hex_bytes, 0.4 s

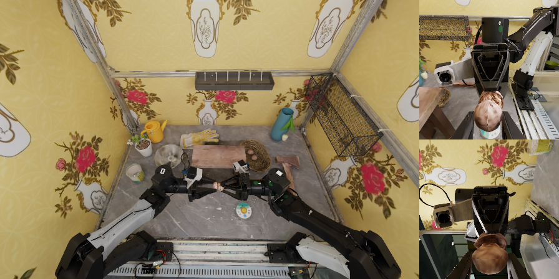R 41 616 274, -100 -1 3, -1 100 -5, 36. L 0 617 278, 100 3 -1, -1 -1 -100, 28. Camera 890, -2 77 63, 100 2 0

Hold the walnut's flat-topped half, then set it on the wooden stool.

7F481180A7F97F8804B0E7175BE594BE57645B2CC6
